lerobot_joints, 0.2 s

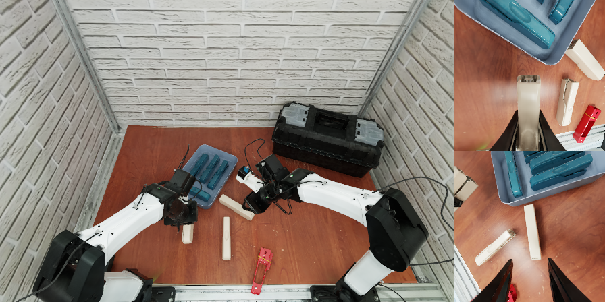R joints 39 94 62 -31 -14 -6, 279 -32 106, 19 47 -86, 75 -63 -18, 51. L joints -27 74 46 -45 4 -30, 227 175 90, 22 -19 -96, 3 -98 20, 25. Camera -137 61 877, 64 -2 -77, -1 -100 1
{"right_j1.pos": 38.6, "right_j2.pos": 94.1, "right_j3.pos": 62.0, "right_j4.pos": -30.7, "right_j5.pos": -14.1, "right_j6.pos": -5.7, "right_grip.pos": 55, "left_j1.pos": -26.9, "left_j2.pos": 74.3, "left_j3.pos": 45.9, "left_j4.pos": -44.9, "left_j5.pos": 3.8, "left_j6.pos": -30.5, "left_grip.pos": 27}

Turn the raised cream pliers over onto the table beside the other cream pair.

{"right_j1.pos": 42.8, "right_j2.pos": 97.8, "right_j3.pos": 63.1, "right_j4.pos": -31.1, "right_j5.pos": -3.7, "right_j6.pos": -13.5, "right_grip.pos": 56, "left_j1.pos": -32.5, "left_j2.pos": 72.5, "left_j3.pos": 40.6, "left_j4.pos": -45.8, "left_j5.pos": -8.3, "left_j6.pos": -32.4, "left_grip.pos": 0}
